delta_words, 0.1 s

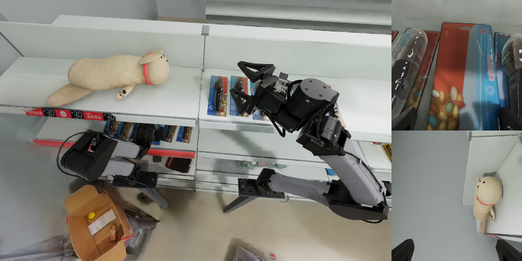R 122 337 364, -64 0 77, -4 100 -3, 91. L -225 808 488, 1 56 83, 100 -1 -1, 89. Camera 842, 1 86 51, 100 -1 0

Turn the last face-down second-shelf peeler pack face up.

R right 0 open 1 L right 8 down 8 near 1 tipnear 4 cw 3 open 1
